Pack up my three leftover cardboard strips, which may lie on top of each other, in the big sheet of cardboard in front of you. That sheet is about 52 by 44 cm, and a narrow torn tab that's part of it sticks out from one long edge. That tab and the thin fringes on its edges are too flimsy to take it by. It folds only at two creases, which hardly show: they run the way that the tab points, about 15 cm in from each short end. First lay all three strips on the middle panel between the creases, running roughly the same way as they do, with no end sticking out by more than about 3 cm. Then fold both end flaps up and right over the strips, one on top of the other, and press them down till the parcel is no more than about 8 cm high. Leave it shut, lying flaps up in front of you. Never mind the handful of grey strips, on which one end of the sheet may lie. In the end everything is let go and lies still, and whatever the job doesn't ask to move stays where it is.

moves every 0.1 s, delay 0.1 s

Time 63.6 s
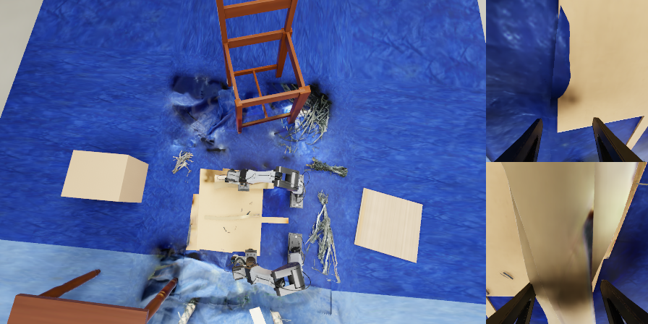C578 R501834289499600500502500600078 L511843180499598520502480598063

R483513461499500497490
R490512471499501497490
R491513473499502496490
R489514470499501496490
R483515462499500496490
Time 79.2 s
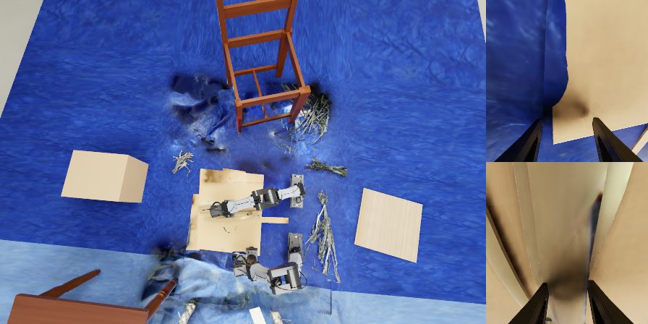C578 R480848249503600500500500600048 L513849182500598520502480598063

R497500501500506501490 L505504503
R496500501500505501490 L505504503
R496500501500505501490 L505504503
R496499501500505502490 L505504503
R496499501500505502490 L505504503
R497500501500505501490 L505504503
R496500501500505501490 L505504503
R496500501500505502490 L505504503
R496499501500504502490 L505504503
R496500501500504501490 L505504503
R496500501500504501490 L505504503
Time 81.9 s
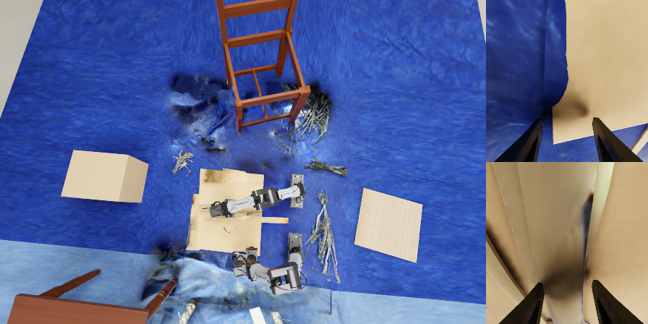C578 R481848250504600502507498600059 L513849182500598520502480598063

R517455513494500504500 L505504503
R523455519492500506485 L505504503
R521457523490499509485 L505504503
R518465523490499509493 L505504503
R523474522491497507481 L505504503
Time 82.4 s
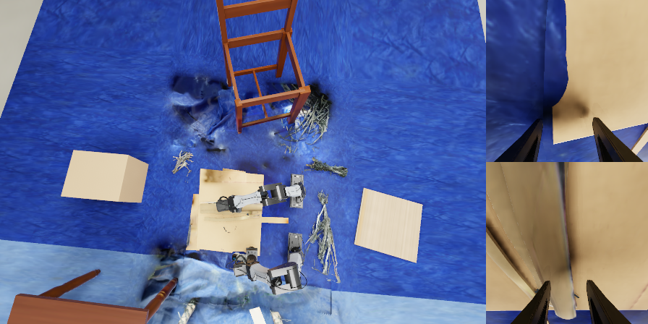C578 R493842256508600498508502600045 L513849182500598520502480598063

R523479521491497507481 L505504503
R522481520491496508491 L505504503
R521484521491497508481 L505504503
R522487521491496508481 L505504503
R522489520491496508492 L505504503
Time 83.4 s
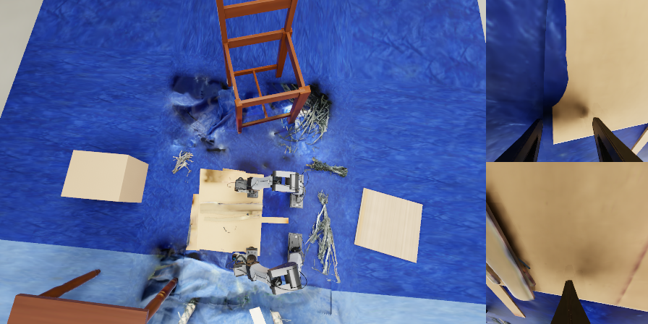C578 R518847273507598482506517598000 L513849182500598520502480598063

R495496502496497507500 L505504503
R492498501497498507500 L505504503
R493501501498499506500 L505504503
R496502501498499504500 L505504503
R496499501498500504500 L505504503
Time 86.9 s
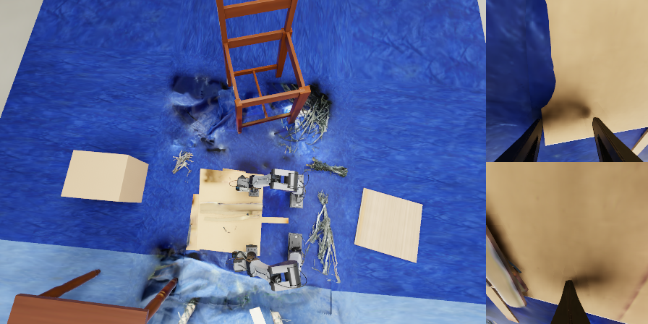C578 R518850274504598478504522598000 L513849185501599516501484599063

R495509502500499503500 L503495518509501500500
R496509502501499503500 L503492520510501500500
R495509502501499504500 L503489521511501500500
R494508502500499504500 L503485522511500500500
R495509502500499503500 L503482522511500499500
R495509502500499503500 L502480522511500499500
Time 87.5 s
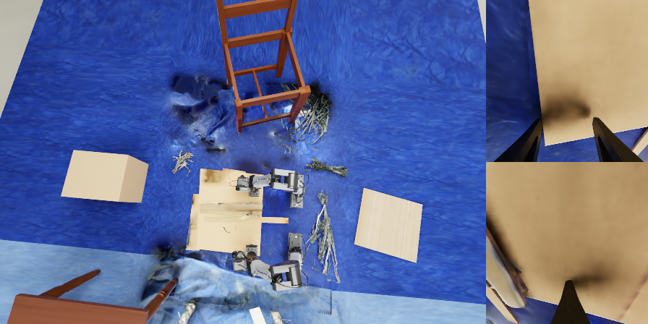C578 R518850274504597478504522597000 L513847185500599516502484599064

R495509502500499504500 L502480522512500499500
R494508502500499504500 L501486508520500499500
R495509502501499504500 L501492493528500499500
R495509502501499503500 L499496494527501500500
R495509502500499503500 L494504495525503502500
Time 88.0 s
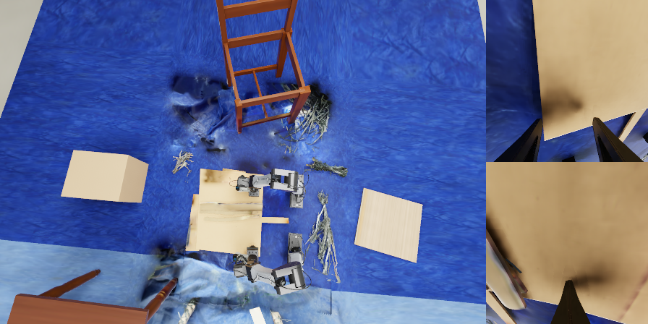C578 R518850274504597478504522597000 L515843184504595530498470595064

R495509502500499503500 L490507493524504504500
R494508502501499504500 L489504498525503505500
R494508502501499504500 L488498501524502507500
R495508502500499504500 L486494504521503508500
R495509502500499503500 L487494509521502508500
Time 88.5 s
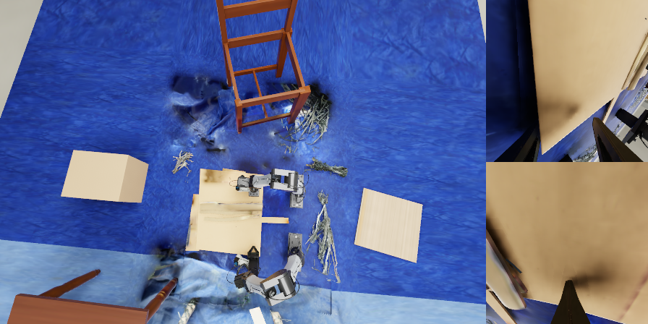C578 R518850274504597478504522597000 L517845185507582557495443582063

R496509502500499503500 L487486506520498510492
R495509502501499503500 L488479503521495513492
R495508502501499503500 L488471503523491514490
R495508502501499503500 L488466503524489514494
R495508502501499504500 L488465504524488514492
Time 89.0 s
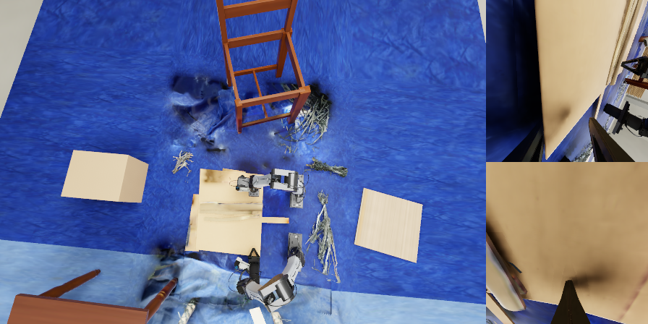C578 R518850274503597478504522597000 L516841185499568573497427568053

R495509502501499503500 L489465503523488513494
R496509502500499503500 L489466502522487513491
R495509502500499503500 L489468500520486513494
R495509502501499503500 L490490506519486512487
R495508502501499503500 L492509512519485511489
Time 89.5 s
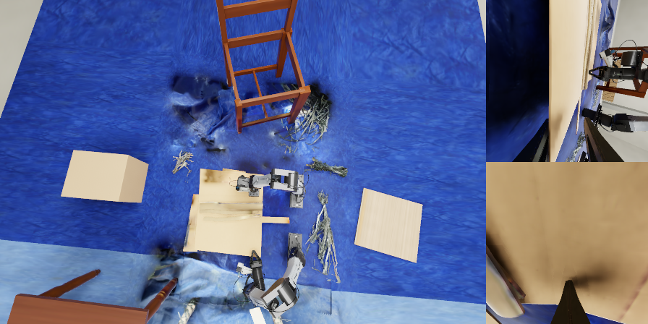C578 R518850274503597478504522597000 L515831186482547586496412548039

R495508502501499504500 L494511514516488508494
R495498502501499504500 L495507504508494506484
R495491502500499503500 L493503495501497506484
R496486502 L495506493499499505493
R495486502501499503500 L495505493499499504500
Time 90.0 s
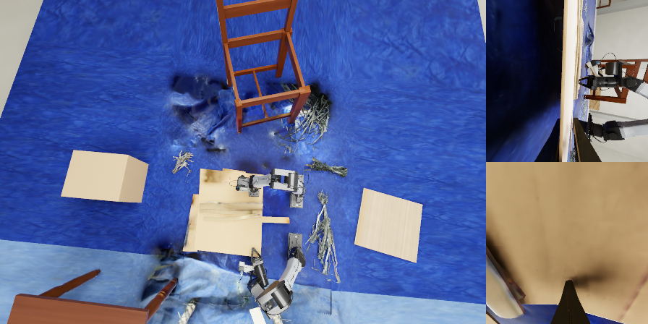C578 R518850274504597478504522597000 L514833191470532590496405532016

R493482502501499504500 L496506492498500504485
R489478503501499506500 L496507491497500504485
R486476502501499507500 L497508491497500504500
R482473503501499509500 L498510490496501501500
R479472503501499511500 L498510490496501501500
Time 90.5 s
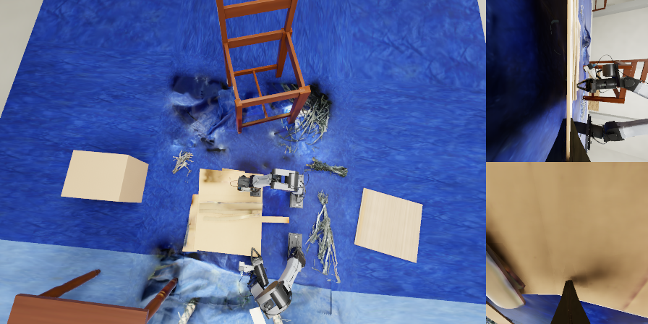C578 R522849274510597478505522597000 L514833191468529590498405530003

R477472503501499511500 L498510489496501501500
R478472503501499511500 L498511489496501501498
R478474503501499510500 L497510488495501501498
R479476503501499510500 L497510488495501501498
R478479503501499511500 L497509488495501501498
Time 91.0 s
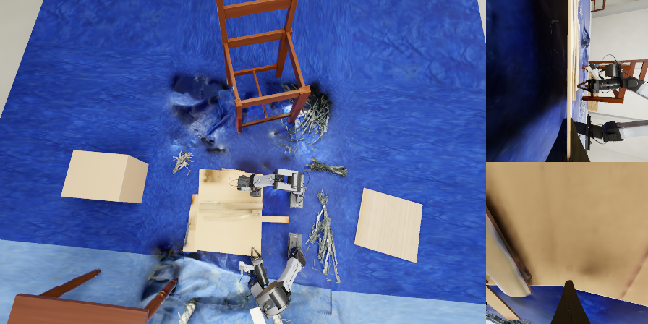C578 R522845274509597478505522597000 L514833192468528591498404529003

R480480503501499511500 L498509488495501501498
R480481503501499510500 L498509489495501501498
R482481502501499510500 L498509489495502501498
R484484502500499508500 L498509490495502501498
R489489501500499505500 L498507491495502501498
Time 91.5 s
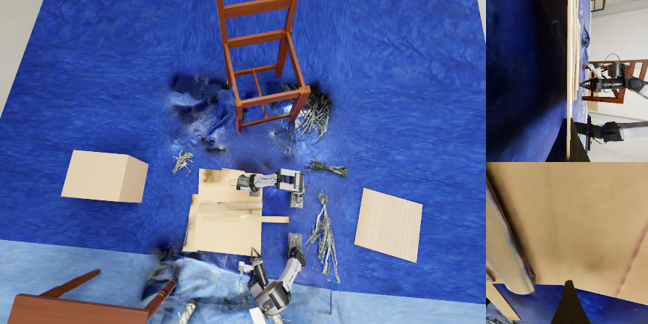C578 R519842274504598479504521598000 L513834191468528591498404529003

R494495501 L500505492495501501498
R498498500 L500505493496501501498
L501504495497501500498
L501503497
L501502499
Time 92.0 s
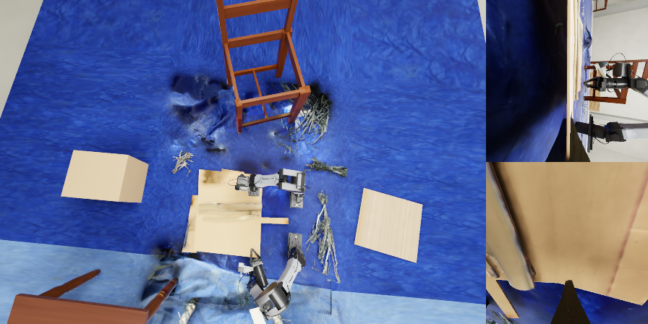C578 R517840274502598479502521598000 L513835190468529590498405530003

L501502499
L501502499
L501501500
L502501501
L502501501
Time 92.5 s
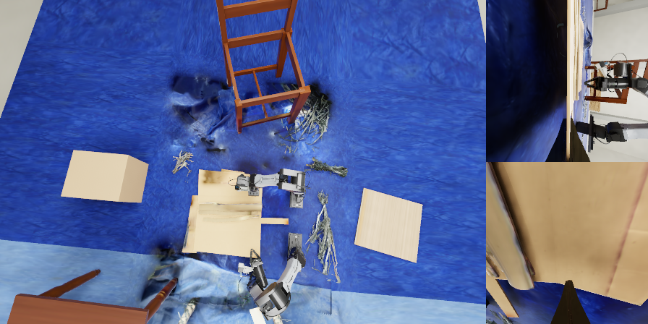C578 R517840274502598479502521598000 L513835189468530590498405531003

L502501501
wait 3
R501487507496502503500 L502496504491501501498
R500474514492503505500 L502490507484501501498
R498475514492503506500 L502485508486501500498
R496479520489503509514 L500482511484501500498
R499483525484503510510 L502486515482501500498
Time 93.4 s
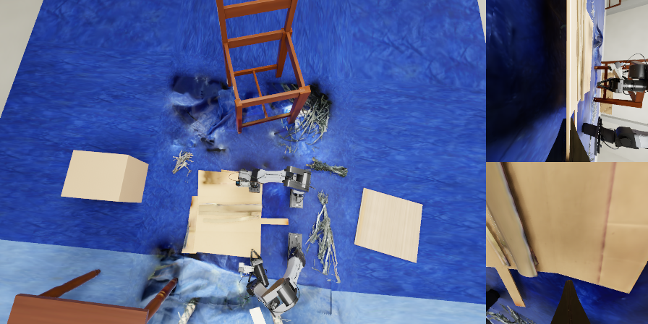C578 R517834278497596474506526596000 L513833189467541585499410543003

R500488520487502508506 L503487514486501500498
R497489521486500510513 L503487516487501499498
R497490525484500511513 L504490518485501500498
R497493525486501510507 L504490517487501499498
R498500526484501511515 L506490519486501499498
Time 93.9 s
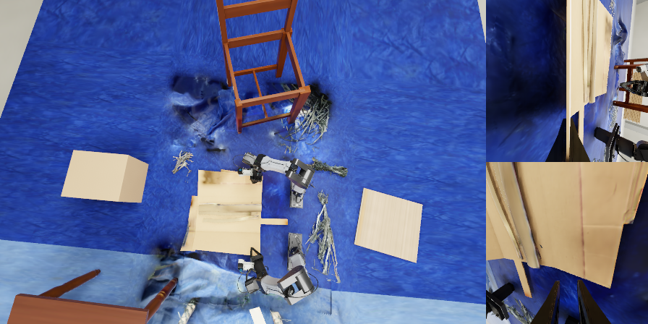C578 R517827291483589457510545589023 L512829192467562571500425566003

R500503527482501511515 L506492521484501499498
R499505523485501510507 L508494519486501499498
R498508523484501512515 L509495521485501499498
R498510524481502513515 L510497523481501498498
R498521524480503514515 L510495527478501498498
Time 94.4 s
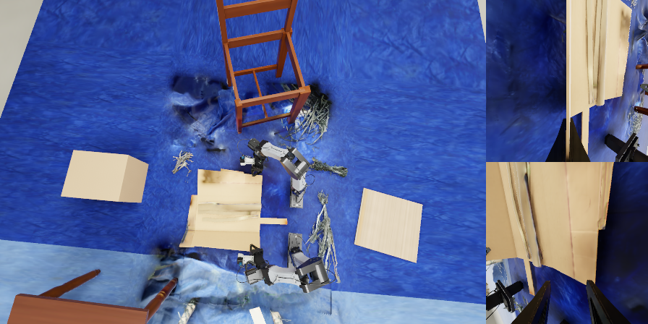C578 R517826303470576442508562578048 L511825197466577555501442582003

R498528519481504515509 L512497527477500497498
R497520507487501512500 L514501525476499496498
R497511500492500508500 L513502523474499496498
R497503498496500505500 L512501523474499497498
R499503497497500503500 L512502523474499497498
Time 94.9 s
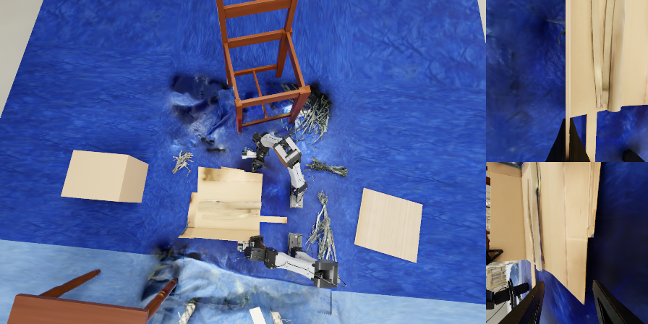C578 R516833310459561432502575566060 L511821208465590526503473596003

R501505496496500501500 L512505522474499497498
R502506496496500500500 L512507521474499497498
R502506497497501499500 L512508520475499497498
R502504499 L512508519476499497498
R501502499 L512510517478499497498
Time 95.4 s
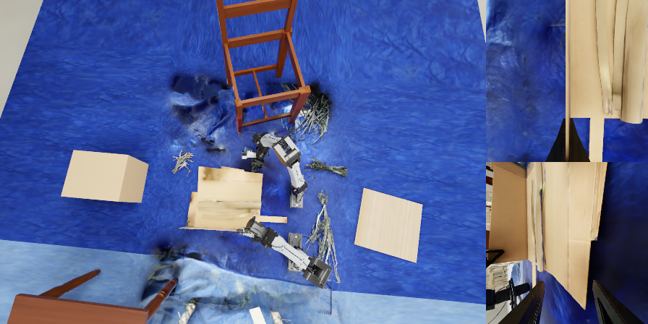C578 R516833309458559431501577564060 L511820217464593493503509600003

R501502499 L513511516478499497498
R501502499 L513513515479499497498
R502502498 L512513516479499498498
R502502498 L512515515479498498498
R502502498 L513515515479498497498
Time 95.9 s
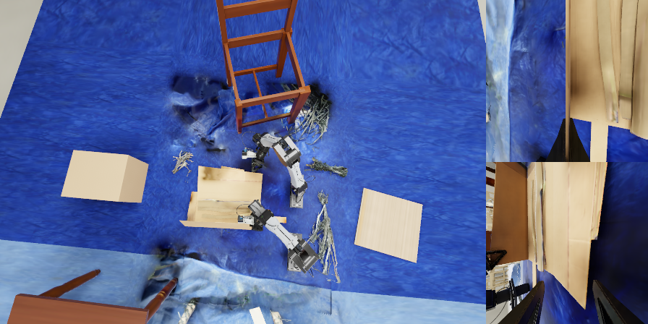C578 R516833309458558430501577564060 L511821224462586465503538592003

R502501498 L513516514479498497498
R502501498 L513518513480498497498
R502501498 L514520512480498497498
L515520511480497497498
L515516506487497497498
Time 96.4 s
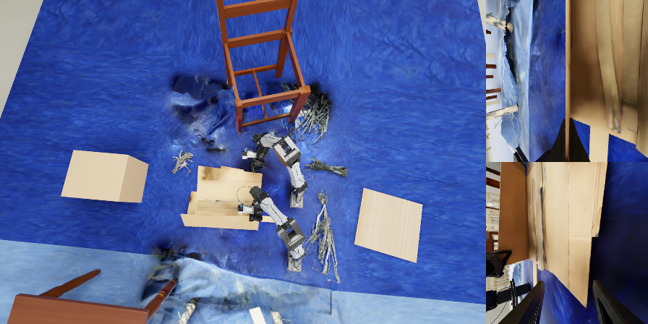C578 R516833309458558430502577563060 L510825231461571441502564577003

L515517505489497497498
L515514505489497497498
L515516505488497497498
L515515503492497497498
L515514502493497496498
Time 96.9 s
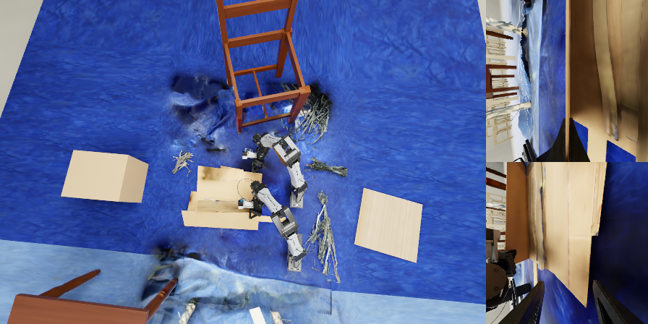C578 R516833309458558430502577563060 L510828234460560431501576565003

L516512503492497496498
L516514503491497497498
L517516503491497497498
L517515502493497497498
L517512501495497496498
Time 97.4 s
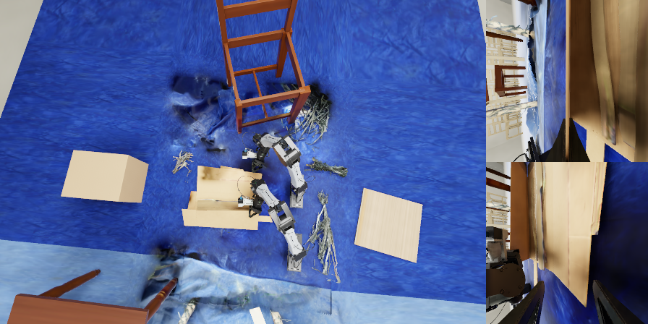C578 R516834309458558430502577563060 L510830235460553425501582557003

L517509500497497496498
L517508500498497496498
L517508499498497496498
L517508499498497496498
L517508499499497496498
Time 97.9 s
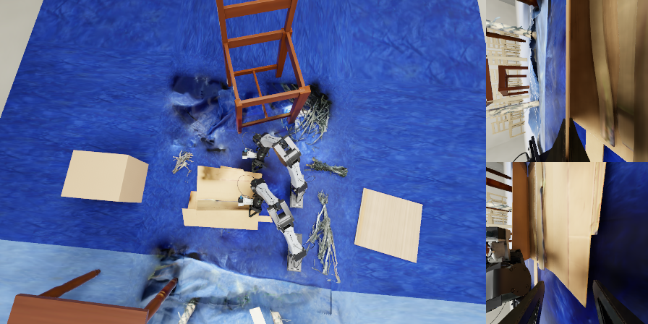C578 R516834309458558430502577563060 L510831236460551424500583555003

L515507499499497496498
L513505499499497496498
L509503498500498496498
L506502498500498496498
L504501498500499496498
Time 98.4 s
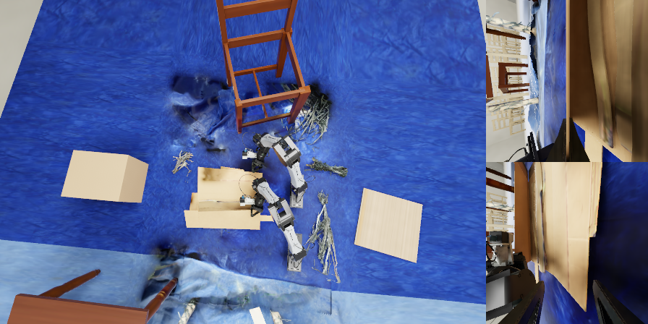C578 R516834309458558430502577563060 L513832236461550423499584555003

L503501498499499497498
L503501498499499497498
L503501498
L503501498
L503501498
L502501498
L502501498
L502501498
L502501498
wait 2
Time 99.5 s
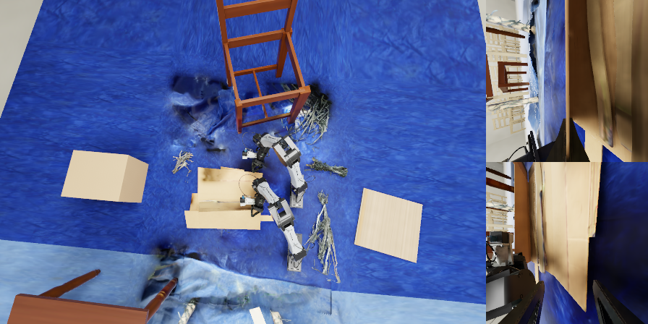C578 R516834309459558430502577563060 L514833236462551422500584555003

hold
L500501501507498497514
L500503503515497496512
L497500506521496497519
L490489512526495502511
L488485514528493503517
